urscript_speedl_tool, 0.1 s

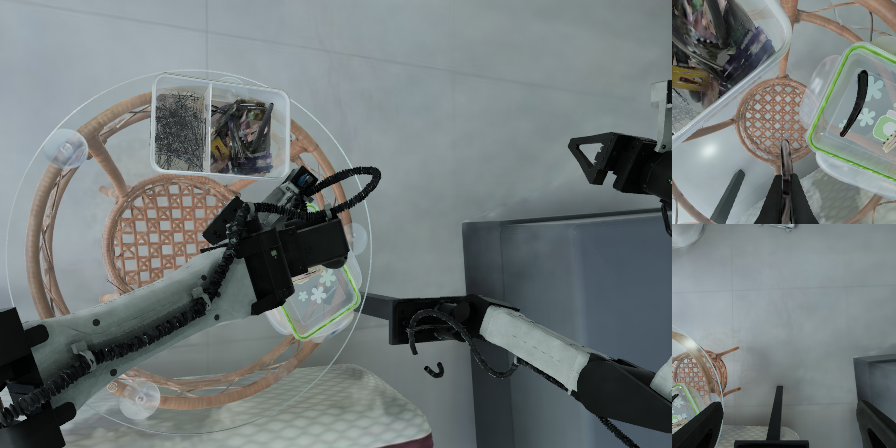R 648 485 127, 0 88 47, 100 0 -1, 94. L 209 711 17, 22 95 22, 78 -4 -62, 6. Camera 898, 44 90 3, 90 -44 0

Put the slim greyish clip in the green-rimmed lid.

speedl(in_tool([0.000, 0.000, 0.000, 0.00, 0.00, 0.00]), a=5) # right
rq_move(0) # right
speedl(in_tool([0.093, 0.187, 0.075, -0.08, -0.03, 0.38]), a=5) # left
rq_move(255) # left
